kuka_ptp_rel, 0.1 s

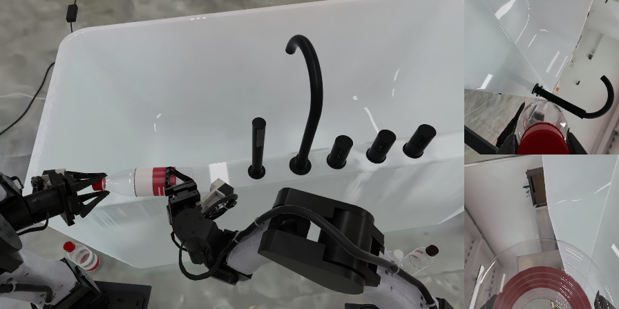R joints 74 134 65 61 42 104, 261 186 649, 85 52 -10, -17 8 -98, 71. L joints 48 84 34 -49 68 -11, 232 332 670, 65 -66 -37, 49 -1 87, 38. Camera -84 -4 1285, 56 8 -83, 9 -100 -4

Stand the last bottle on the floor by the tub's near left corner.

R: PTP_REL {A1 -0.02, A2 0.03, A3 -0.02, A4 -0.03, A5 -0.11, A6 0.37}
R: GRIP(91.8)
L: PTP_REL {A1 -0.17, A2 -0.06, A3 -0.24, A4 0.49, A5 -0.04, A6 -0.45}
L: GRIP(29.4)
